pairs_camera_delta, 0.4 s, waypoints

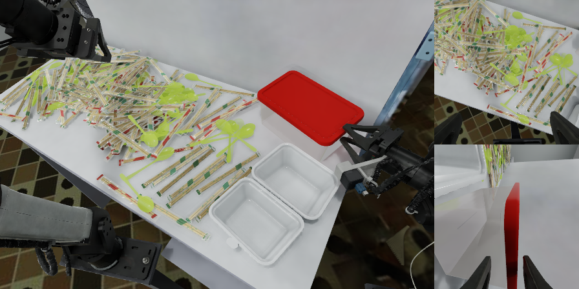R 287 -21 572, -60 -51 61, -15 -68 -72, 36. L -248 -165 478, 19 13 97, 97 11 -21, 94. Camera 583, -10 -59 -80

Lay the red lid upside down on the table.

R: position x=-4 y=-38 z=-27 rotation rx=+2.0 ry=+1.2 rz=+1.7 grip=-1
